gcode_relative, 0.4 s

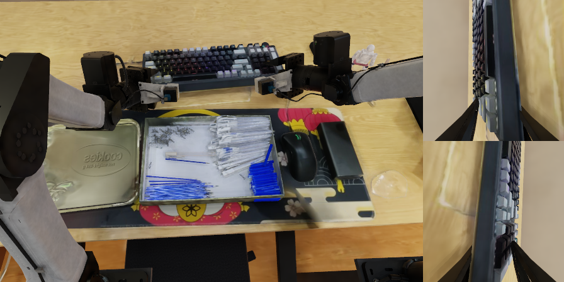R 508 -85 37, 62 57 -54, 58 13 80, 55. L 482 219 39, 74 -47 -49, -56 0 -83, 55. Camera 20 100 575, 47 -4 -88, -4 -100 2

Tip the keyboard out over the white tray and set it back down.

T1 G91 G1 X-0.7 Y-13.7 Z-9.5 A-2.1 B10.0 C2.4 S84.3
T2 G91 G1 X0.5 Y14.3 Z-9.9 A1.9 B11.4 C-3.1 S84.5
